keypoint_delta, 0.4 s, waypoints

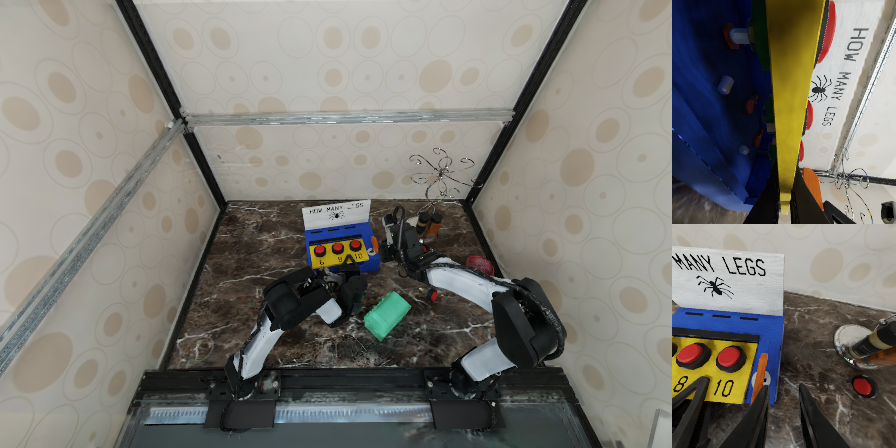R 163 723 534, -19 59 78, 96 -3 26, 29. L 39 794 514, -1 10 99, -2 -99 10, 8. Camera 883, -1 76 65, 100 1 0

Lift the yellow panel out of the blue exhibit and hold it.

R499494498482487501489490508 L498464505501544495502528491
